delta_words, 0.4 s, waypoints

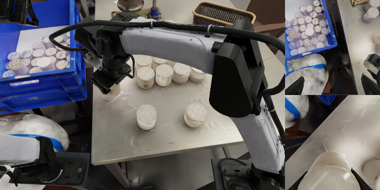R -118 470 358, -24 95 19, 61 -1 79, 65. L -316 252 388, 1 86 51, 100 2 -6, 92. Camera 565, -2 83 55, 100 3 0

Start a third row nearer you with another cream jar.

R right 127 near 10 cw 18 close 7 L right 0 tipaway 0
